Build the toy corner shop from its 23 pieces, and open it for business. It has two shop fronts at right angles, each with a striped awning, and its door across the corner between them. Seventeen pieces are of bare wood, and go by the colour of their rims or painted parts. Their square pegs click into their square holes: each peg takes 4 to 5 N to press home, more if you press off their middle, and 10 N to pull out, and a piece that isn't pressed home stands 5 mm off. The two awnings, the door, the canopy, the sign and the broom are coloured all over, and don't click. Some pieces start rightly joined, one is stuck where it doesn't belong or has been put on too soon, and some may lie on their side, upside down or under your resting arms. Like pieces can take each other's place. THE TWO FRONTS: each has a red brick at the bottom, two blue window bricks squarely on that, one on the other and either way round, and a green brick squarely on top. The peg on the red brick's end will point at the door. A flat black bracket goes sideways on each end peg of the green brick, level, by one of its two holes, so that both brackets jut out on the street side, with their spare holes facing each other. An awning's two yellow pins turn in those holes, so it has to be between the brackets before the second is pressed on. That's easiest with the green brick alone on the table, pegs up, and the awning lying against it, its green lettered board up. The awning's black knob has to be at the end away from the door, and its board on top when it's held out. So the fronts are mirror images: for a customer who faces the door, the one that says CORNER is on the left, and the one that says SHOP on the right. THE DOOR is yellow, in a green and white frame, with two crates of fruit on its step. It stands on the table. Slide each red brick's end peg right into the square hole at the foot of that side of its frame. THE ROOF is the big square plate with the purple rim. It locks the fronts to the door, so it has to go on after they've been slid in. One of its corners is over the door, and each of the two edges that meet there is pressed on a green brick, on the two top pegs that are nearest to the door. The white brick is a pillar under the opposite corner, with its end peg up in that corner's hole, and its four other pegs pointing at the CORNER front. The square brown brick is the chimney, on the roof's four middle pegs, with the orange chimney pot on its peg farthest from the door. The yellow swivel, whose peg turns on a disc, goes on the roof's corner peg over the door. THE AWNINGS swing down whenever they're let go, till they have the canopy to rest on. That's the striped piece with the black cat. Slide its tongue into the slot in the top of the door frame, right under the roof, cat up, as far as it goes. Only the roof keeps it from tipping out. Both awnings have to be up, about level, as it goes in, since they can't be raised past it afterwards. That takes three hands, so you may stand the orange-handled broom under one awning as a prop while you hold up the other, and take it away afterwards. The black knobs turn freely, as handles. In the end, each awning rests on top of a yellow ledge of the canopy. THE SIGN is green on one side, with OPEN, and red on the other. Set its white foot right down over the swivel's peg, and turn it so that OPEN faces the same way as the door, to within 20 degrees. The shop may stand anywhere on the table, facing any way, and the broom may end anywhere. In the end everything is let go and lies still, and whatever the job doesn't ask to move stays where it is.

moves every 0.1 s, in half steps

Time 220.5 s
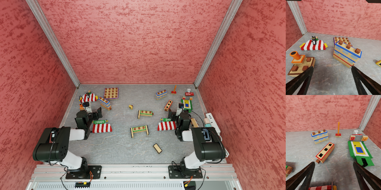C550 R566701382501531595600501499093 L412701382500533595599490504093

R500468500 L500468500
R498436499 L501438498
R495400491492500501500 L505400491492500501500
R492378488483500499500 L510376485483502502500
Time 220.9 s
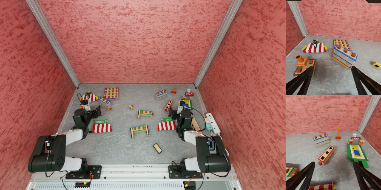C550 R566690382500530595600501499093 L412690381500532595599490504093

R487416469462500499500 L517412467465502502500
R483476449442500498500 L525472445445504504500
R483532433426500498500 L528530429428504505500
R485552425422502497500 L526548422422502506500
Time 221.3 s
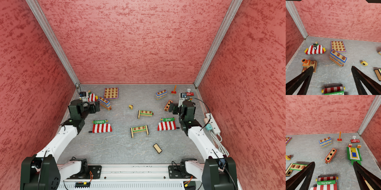C550 R562677378498546589600501501093 L417677377502547588600491502093

R486538420424502497500 L522532420427502507500
R486518420432502498500 L521514419433500509500
R487508422434502497500 L518508419435500509500
R489512423433504496500 L518512419434500507500
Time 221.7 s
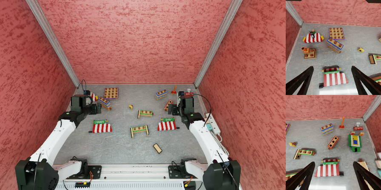C550 R558676370498570572600501502093 L422676369503570571600495501093

R496522436447504495500 L508522434448498506500
R496520436451504496500 L505520434451498506500
R499514439456504497500 L506514437456498505500
R494500448459502497500 L508500447459498505500
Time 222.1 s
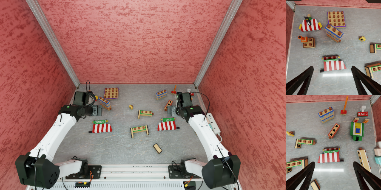C550 R557677363499584554600500502093 L424678362502584554600497501093

R493494455466502497500 L508496452465498505500
R493498458470502498500 L504498454469498506500
R495502459473502498500 L503500459473498504500
R495500465474500500500 L501498462476498504500
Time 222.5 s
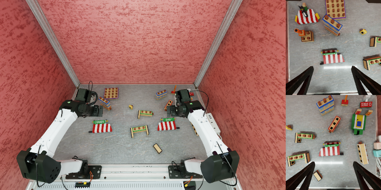C550 R556677359500590543600499501093 L426677358502591542600498500093

R496498473480500499500 L500496472482496503500
R495496475482500500500 L502494473483498504500
R492496472482500500500 L505494473482498503500
R491494477484500500500 L502494476485498503500
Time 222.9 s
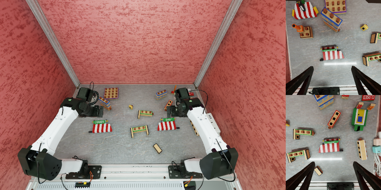C550 R556676357501593537600499501093 L427677355501593536600499500093

R493496481489500501500 L498494480489498504500
R496496486492500501500 L496496483492498504500
R497498487493500502500 L497494487495498503500
R496496492 L496494492
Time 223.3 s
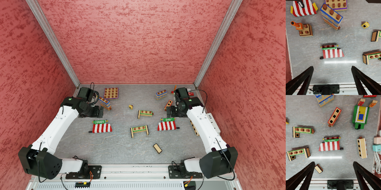C550 R555676355501594534600498501093 L427677354501594533600499500093

R496496492 L496494492
R498496493 L496494492
R498494493 L496494492
R498494493 L496494492
R498494493 L496494492
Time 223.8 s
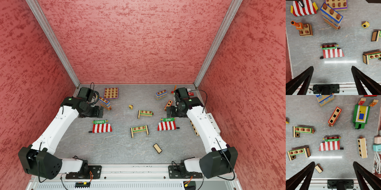C550 R555676355501594534600499502093 L427677354500594533600500500093

R498494493 L497494495
R497494495 L498496496
R498496496
R498498496
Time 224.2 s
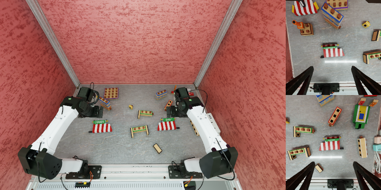C550 R555676355500594534600499502093 L427676353499595533600500501093

R498498496
R498498496
R498498496
R498498496
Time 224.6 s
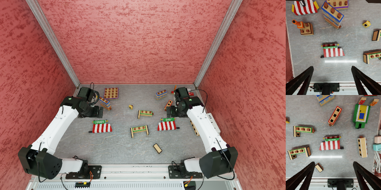C550 R555676355500594533600499502093 L427676353499595532600500501093

hold
hold
hold
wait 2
L500496518498488499500
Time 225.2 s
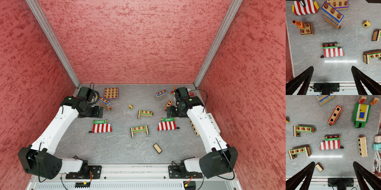C550 R555676354500595532600499501093 L427676353499595532600500502093

L501490537497478500500
L501488558497464500489
L500492565497456500489
L499498567497450503489
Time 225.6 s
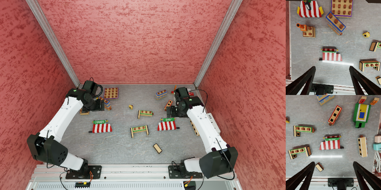C550 R555676354500595532600499501093 L428674364494595531599501517082

L496502567497446503494
L496506567499444504491
L496512564499442504494
L496518561501442506492
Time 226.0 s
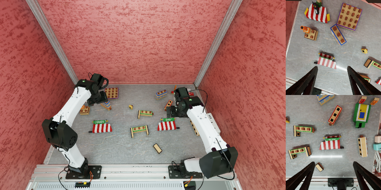C550 R555676354500595532600499501093 L429675377486595529591501542072

L497524560502444507495
L495530559504444508500
L495536559505444509500
L492544556505444509500
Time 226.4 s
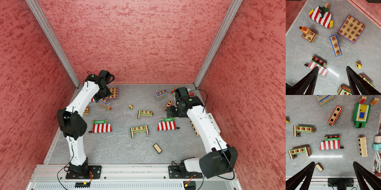C550 R555676354500595532600499501093 L431679389476593527577501564068

L490548549505448509500
L488538529504460508500
L485536518504468508500
L484530513504476508500
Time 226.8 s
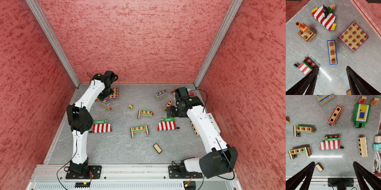C550 R555676354500595532600499501093 L431686396469592524564501577068

L484530516502480507500
L486532517502484507500
L488528514503488505500
L487524510502490504500
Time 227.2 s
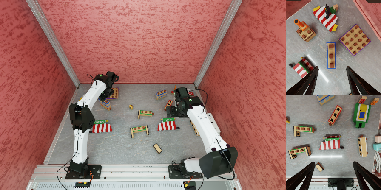C550 R555676354500595532600499501093 L431689398467591524558500581068

L484524507501494506500
L482530503498496506500
L480536502495498506500
L482536500495498506500
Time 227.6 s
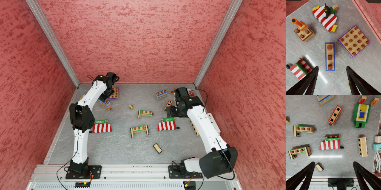C550 R555676354500595532600499501093 L431691399467591525557499582068

L484528500496498505500
L483524499496498505500
L484520497496498505500
L483518496495498506500
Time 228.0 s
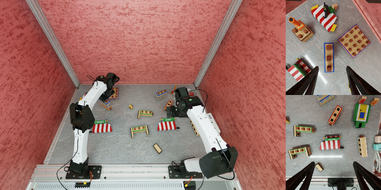C550 R555676354500595532600499501093 L431692399467591525557498582068

L483516496495498506500
L483516496495498506500
L483516496495498506500
L483516496495498506500
L483516496495498506500
L483516496493498505500
L484516494495498503500
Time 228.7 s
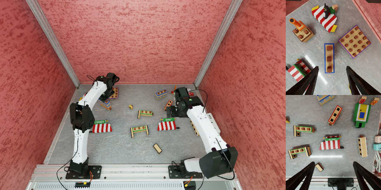C550 R555676354500595532600499501093 L430692399466591525557499582068

L487514494495498503500
L491510495
L493506496
L493506496
L493506496
L493506496
L494506495
L495506496
L495506496
L495506496
L495506496
L495506496
L491522495
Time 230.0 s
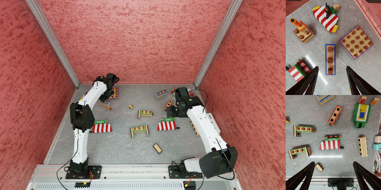C550 R555676354500595532600499501093 L429694399465591524556501583068

L488538493
L485542496
L489524507
L495506519511500496500
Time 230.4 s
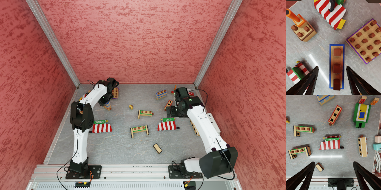C550 R555676354500595532600499501093 L426703397463591518555506583068

L495500522513500497500
L499494517510502498500
L497498513507502498500
L497498513507502498500
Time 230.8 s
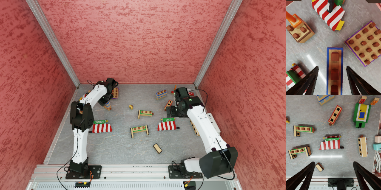C550 R555676354500595532600499501093 L426705398463591520554503584068

L494504511504502498500
L496500507
L498502509
L498506509
